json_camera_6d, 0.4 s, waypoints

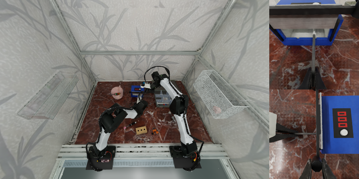R 113 27 858, -56 50 66, 5 -78 63, 16. L 46 129 880, 4 -34 94, 100 4 -3, 6. Camera 798, -1 -63 -77
{"right": {"position": [0.113, 0.027, 0.858], "rotation": [-0.825, -0.387, -0.411, 0.051, -0.775, 0.630], "gripper": 0.016}, "left": {"position": [0.046, 0.129, 0.880], "rotation": [0.031, -0.940, -0.341, 0.999, 0.044, -0.031], "gripper": 0.006}}

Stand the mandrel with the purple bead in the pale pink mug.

{"right": {"position": [0.113, 0.027, 0.858], "rotation": [-0.825, -0.387, -0.411, 0.051, -0.776, 0.629], "gripper": 0.000}, "left": {"position": [0.048, 0.120, 0.875], "rotation": [0.019, -0.932, -0.361, 0.999, 0.036, -0.040], "gripper": 0.000}}
